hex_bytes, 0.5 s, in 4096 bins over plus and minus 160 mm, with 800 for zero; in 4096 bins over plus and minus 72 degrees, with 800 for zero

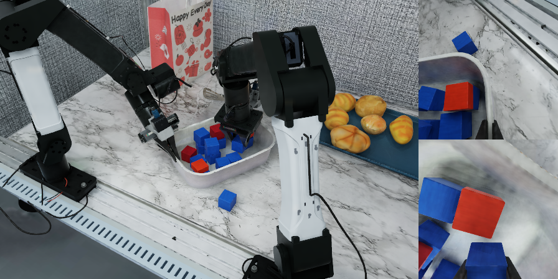R 80 600 720, 11 98 14, 87 -3 -50, 30. L -80 594 648, 52 63 -58, -84 26 -47, 6. Camera 658, 0 64 77, 100 0 0

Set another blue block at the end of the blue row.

56699164E8BB8064A9D87800800800800800800FDE
